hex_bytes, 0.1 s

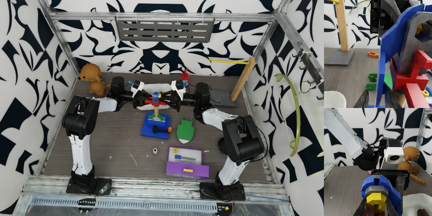R 1 668 518, -99 1 14, 14 0 99, 21. L -47 737 558, 99 3 -15, -15 -3 -99, 23. Camera 925, 0 82 57, 100 0 0

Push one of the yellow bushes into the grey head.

80C80C8097E28008019A17D581574C8127FD7F3BD5
